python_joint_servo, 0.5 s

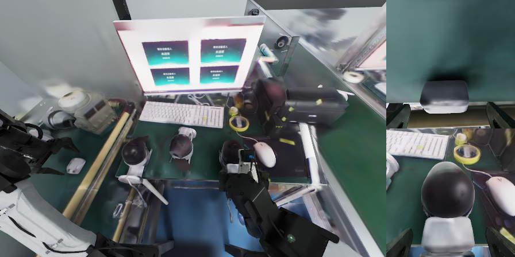R joints 44 53 17 -8 36 27, 245 -122 77, 83 -2 -55, 0 -100 4, 91. L joints 51 136 119 -87 11 -34, 274 515 41, -1 -32 -95, 100 -5 1, 92. Camera 72 7 521, 61 5 -79, 4 -100 -3
right.servo_j([0.770, 0.922, 0.292, -0.131, 0.636, 0.464])
right.gripper.move(0.091)
left.servo_j([0.895, 2.378, 2.071, -1.521, 0.189, -0.600])
left.gripper.move(0.092)

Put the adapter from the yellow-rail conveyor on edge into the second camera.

right.servo_j([0.756, 0.869, 0.470, -0.304, 0.627, 0.451])
right.gripper.move(0.092)
left.servo_j([0.896, 2.380, 2.001, -1.469, 0.182, -0.581])
